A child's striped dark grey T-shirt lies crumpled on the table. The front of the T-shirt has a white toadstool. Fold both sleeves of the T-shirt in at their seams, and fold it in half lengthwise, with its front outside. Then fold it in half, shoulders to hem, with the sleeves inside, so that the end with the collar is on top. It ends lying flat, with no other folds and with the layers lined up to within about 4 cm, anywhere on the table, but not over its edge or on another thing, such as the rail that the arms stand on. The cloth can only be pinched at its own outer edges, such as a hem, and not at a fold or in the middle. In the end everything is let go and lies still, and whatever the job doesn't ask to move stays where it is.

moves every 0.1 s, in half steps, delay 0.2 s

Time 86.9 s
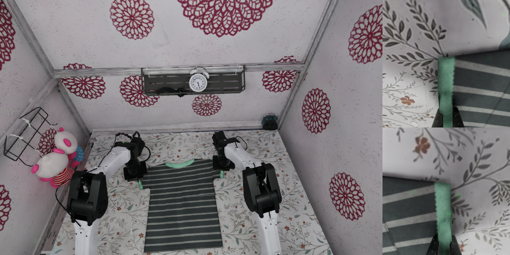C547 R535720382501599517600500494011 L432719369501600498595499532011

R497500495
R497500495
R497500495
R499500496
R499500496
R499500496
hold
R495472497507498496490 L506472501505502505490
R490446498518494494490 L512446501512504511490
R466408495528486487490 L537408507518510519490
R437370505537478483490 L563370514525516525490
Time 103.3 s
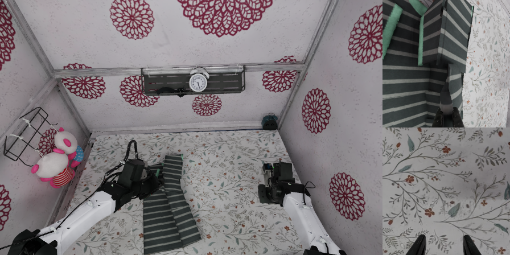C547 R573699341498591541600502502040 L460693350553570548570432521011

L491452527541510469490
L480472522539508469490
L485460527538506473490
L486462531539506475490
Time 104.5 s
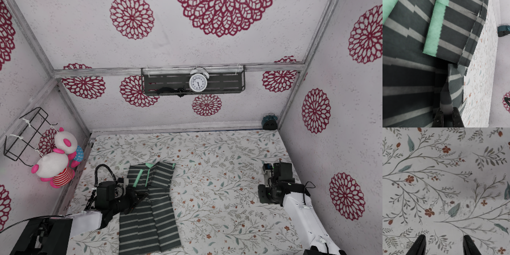C547 R573699341498591541600502502040 L443712348567552552550416521011

L500450533536508495490
L500452531534508494490
L501454529532508496490
L499458529530506495490
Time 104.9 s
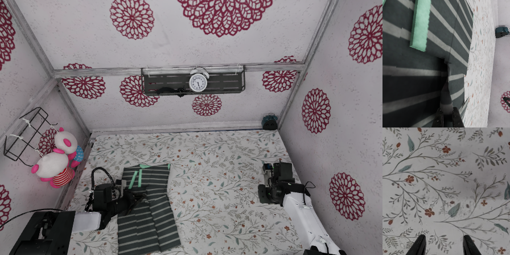C547 R573699341498591541600502502040 L441713348568550553548414519011

L497460528530506495490
L497460528530506495490
L499456529530506497490
L503452530529506499490
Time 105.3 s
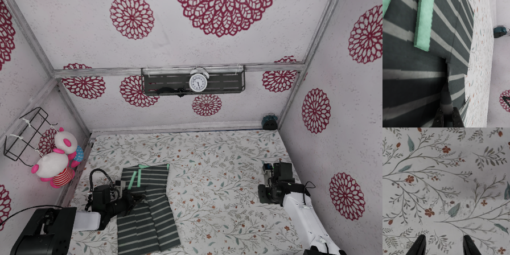C547 R573699341498591541600502502040 L440715348569548554546413518011

L505452528529506499490
L505452528529506499490
L505452528527504499490
L506452526527504501490
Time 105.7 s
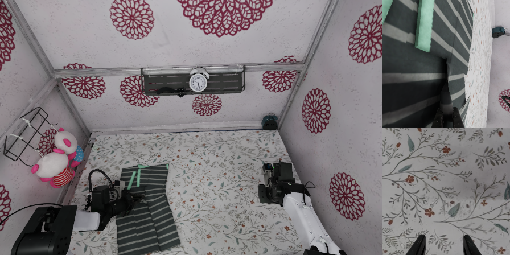C547 R573699341498591541600502502040 L439715348570547554546413517011

L504456526525504500490
L505460522521504499490
L503464519518502501490
L502472515515502500490
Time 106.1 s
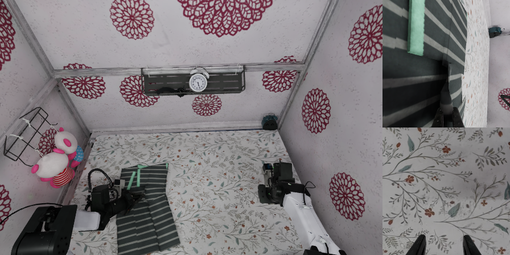C547 R573699341498591541600502502040 L440713349571544555546412512011

L501478513510500501490
L502488509
L501496504
hold
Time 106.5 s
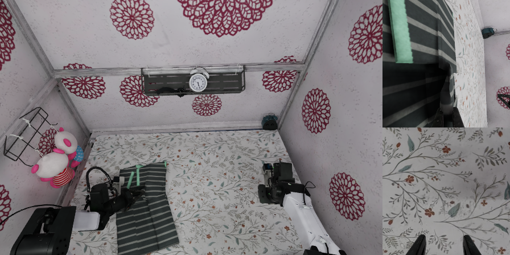C547 R573699341498591541600502502040 L440709351571540558546411505011

hold
hold
hold
hold
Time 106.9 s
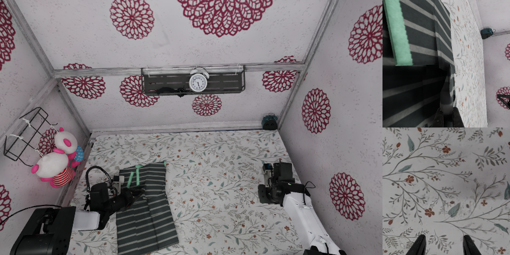C547 R573699341498591541600502502040 L440709351571540558546411505011

hold
hold
hold
hold
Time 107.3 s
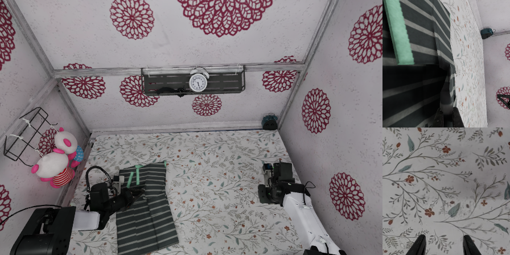C547 R573699341498591541600502502040 L440709351571540558546411505011

hold
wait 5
L524494502499502504490
L548486506499502506490
L572476508498502508490
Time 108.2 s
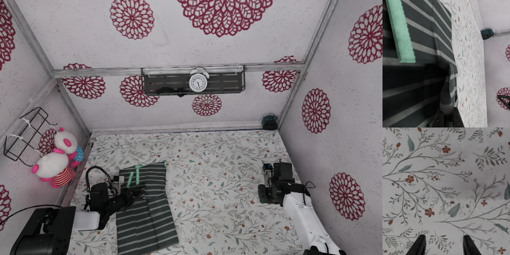C547 R573699341498591541600502502040 L440709352570541558546412506011

L578472512498500510490
L571476512496496509490
L569482513495494511490
L569486511493492513490
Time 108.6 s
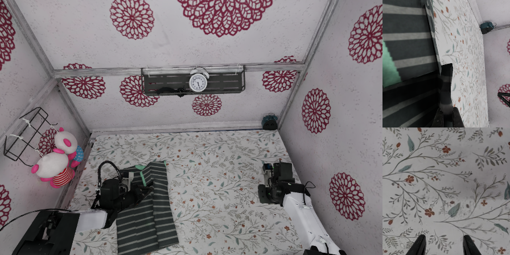C547 R573699341498591541600502502040 L455703353571543555551414502011

L567488513493492513490
L567486513493494513490
L564486514493492513490
L565488512493494513490
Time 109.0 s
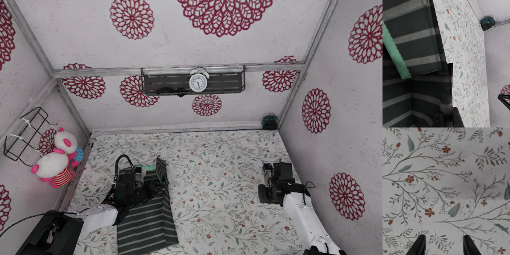C547 R573699341498591541600502502040 L469698355569547555555417503011

L567492511493494513490
L567498511492494515490
L567506513490494516490
L567506511489494518490
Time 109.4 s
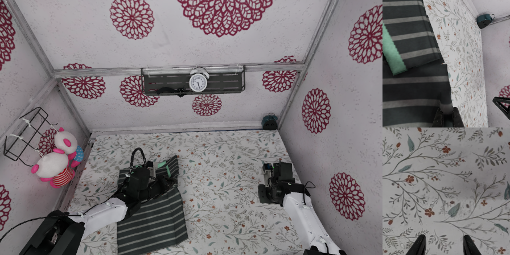C547 R573699341498591541600502502040 L482692357568549555558419502011

L567502511489494518490
L565498510491494518490
L578486510490494522490
L589478508492494525490
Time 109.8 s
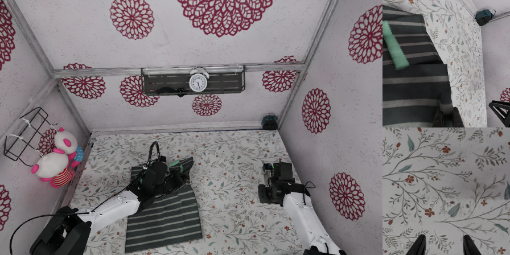C547 R573699341498591541600502502040 L494687358565553554562422502011

L601468507491494529490
L600470505490494531490
L594478505487492534490
L587488506487492536490
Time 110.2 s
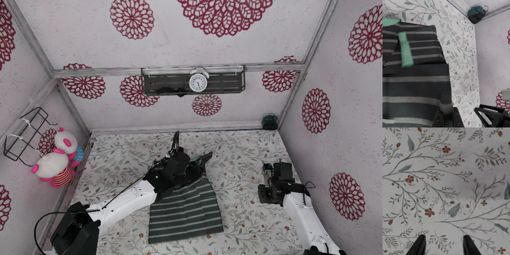C547 R573699341498591541600502502040 L516671360562557554567426500011

L518522503486492531490
L453554496485492525490
L401582493484492521490
L384562501491492510490
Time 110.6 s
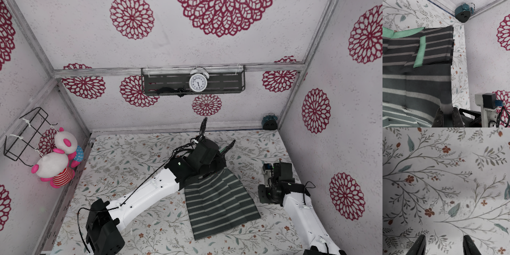C547 R573699341498591541600502502040 L523669359556565552574433504011

L394522504
L439488505509502490490
L453482505512506485490
L450496502511508482490
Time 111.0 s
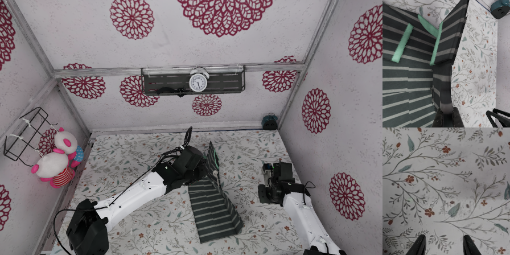C547 R573699341498591541600502502040 L506677359549570551577437512011

L428514498508506484490
L445506505507504487490
L449498506510504484490
L450496504511506482490
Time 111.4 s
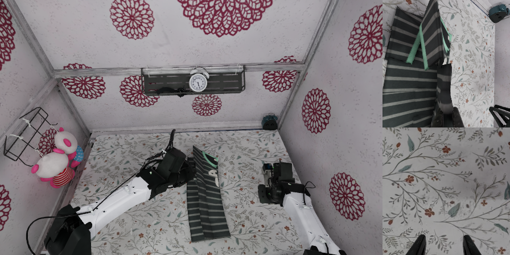C547 R573699341498591541600502502040 L494680359553567552573433512011

L431508497509506482490
L444502502508506485490
L448502501510506484490
L449504499510508484490
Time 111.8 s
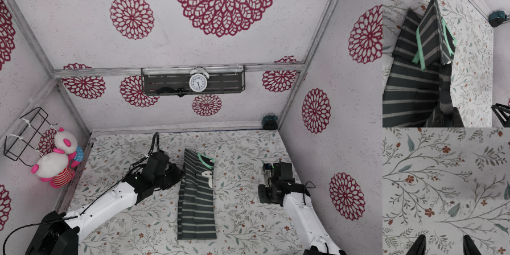C547 R573699341498591541600502502040 L483682358556564553569429513011

L432514493510508484490
L447508499509506488490
L453512498512508486490
L455518497512510485490
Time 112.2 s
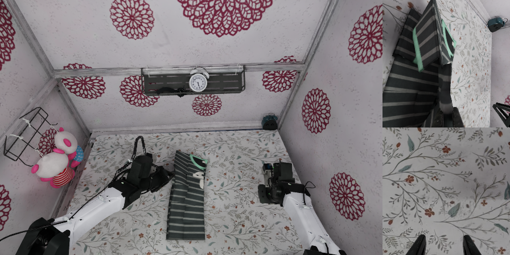C547 R573699341498591541600502502040 L472685358559560554564425513011

L442532491510510484490
L455522497509508488490
L462520496511508488490
L462522496514510487490
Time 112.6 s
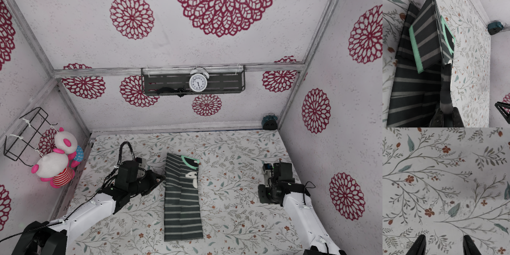C547 R573699341498591541600502502040 L462691357563556554559421513011

L448538493512510486490
L436548494510508486490
L440550493510510486490
L449554491507510487490
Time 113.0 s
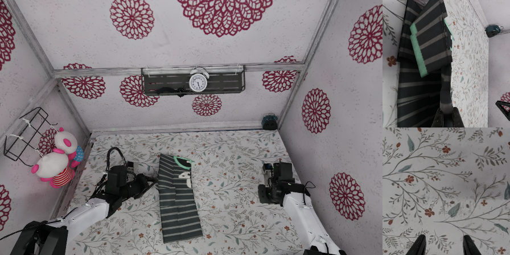C547 R573699341498591541600502502040 L452696357566550556554417511011

L468542490506512491490
L476534490508512492490
L480530491508512492490
L476536488506508493490
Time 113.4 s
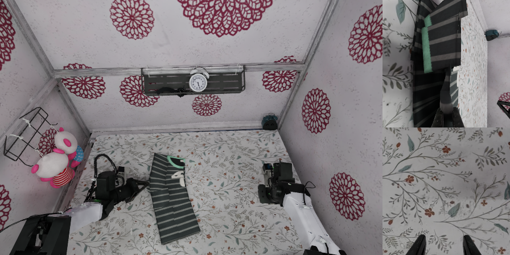C547 R573699341498591541600502502040 L444701357569546556550414508011

L479538486501508494490
L483532485501508494490
L491524487503508497490
L491526487501506496490
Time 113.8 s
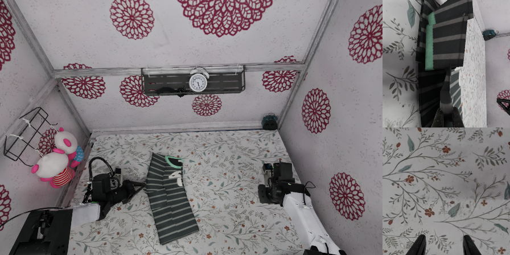C547 R573699341498591541600502502040 L441704357570544556548413507011

L491528485501506496490
L489532485499506496490
L487532484499504496490
L491528485
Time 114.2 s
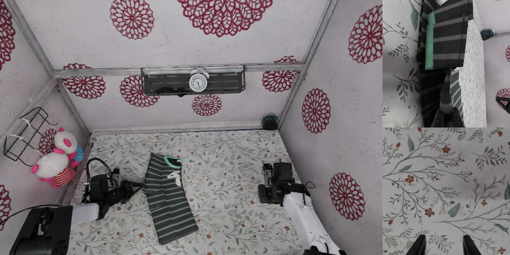C547 R573699341498591541600502502040 L438706357571542556547412506011

L496524484
L500522485
L502520486
L502520486
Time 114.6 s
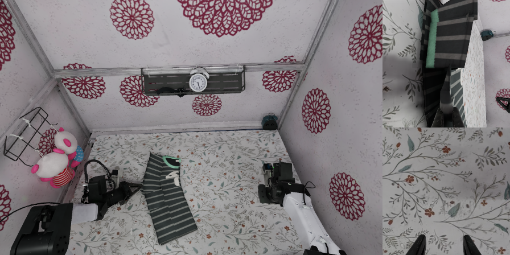C547 R573699341498591541600502502040 L437706357572541557546412505011

L502522486
L502522486
L501520488
L500510492
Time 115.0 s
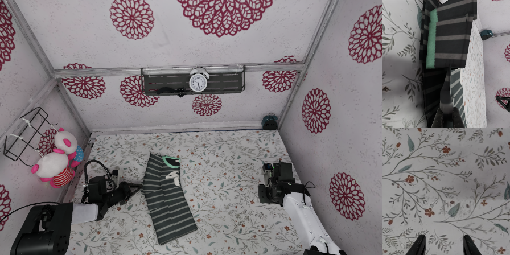C547 R573699341498591541600502502040 L437708356572541556546411506011

hold
hold
hold
hold
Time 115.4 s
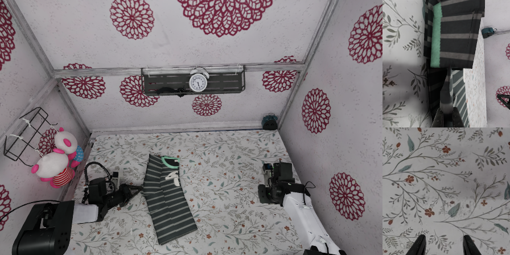C547 R573699341498591541600502502040 L437709355573541555546411505011

hold
hold
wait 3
L499500498498500500525
L499500498498500500525
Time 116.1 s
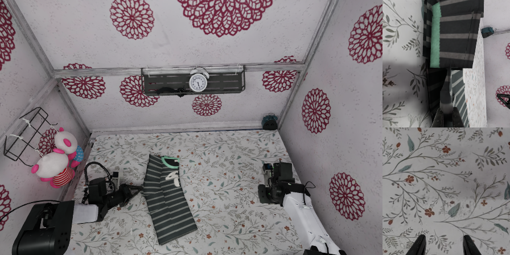C547 R573699341498591541600502502040 L437709355573541555546411505011

L472492495498502501520
L446482492
L451482523494512507500
L471476557493526513500
